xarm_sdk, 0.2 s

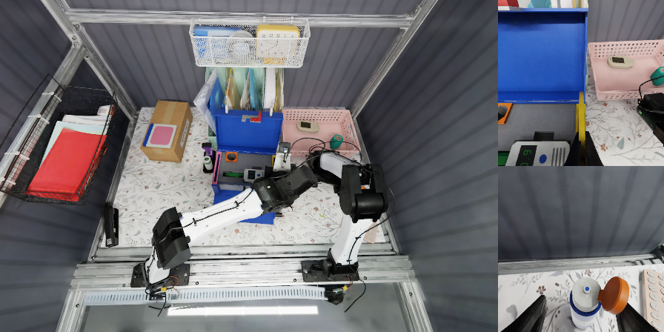R 309 -450 85, -11 -94 -31, -99 12 2, 65. L 340 -120 221, 88 -8 -47, -9 -100 0, 5. Camera 1 1 850, 46 -2 -89, -3 -100 1
right.set_servo_cartesian([308.5, -450.4, 85.1, 177.2, -71.8, -94.0])
right.set_gripper_position(602)
left.set_servo_cartesian([340.1, -119.8, 221.5, 179.5, -61.7, -4.8])
left.set_gripper_position(45)

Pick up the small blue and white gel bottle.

right.set_gripper_position(604)
left.set_servo_cartesian([341.2, -119.5, 222.2, 178.6, -61.8, -3.7])
left.set_gripper_position(0)
